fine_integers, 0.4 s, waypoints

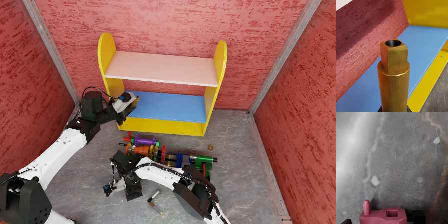R 197 135 35, -14 28 -95, 88 48 2, 86. L 457 123 318, 69 -66 -30, -72 -60 -34, 18. Camera -60 -33 882, 66 0 -75, 4 -100 3
19710,13467,3550,-14641,-24632,-2542,8624,45667,12320,31786,19936,-12622,17035,1807

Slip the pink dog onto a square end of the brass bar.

19334,13134,1482,-14696,-24641,-2228,8600,45670,12319,31794,19939,-12644,17028,0
